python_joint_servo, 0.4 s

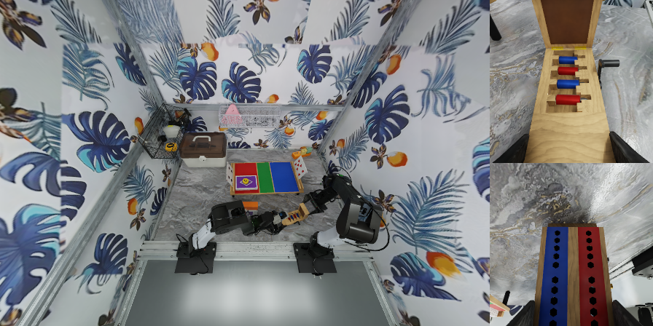R joints -17 87 58 -78 -24 51, 191 -292 110, -16 46 -87, -95 -31 1, 64. L joints -72 124 46 52 1 0, 152 -167 18, 26 -86 -44, -95 -30 2, 64. Camera -122 62 899, 63 0 -78, 0 -100 1
right.servo_j([-0.299, 1.517, 1.006, -1.369, -0.412, 0.894])
right.gripper.move(0.064)
left.servo_j([-1.255, 2.162, 0.801, 0.915, 0.016, -0.006])
left.gripper.move(0.064)

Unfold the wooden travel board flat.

right.servo_j([-0.320, 1.525, 1.031, -1.329, -0.343, 0.902])
right.gripper.move(0.092)
left.servo_j([-1.252, 2.165, 0.795, 0.926, 0.003, -0.002])
left.gripper.move(0.023)
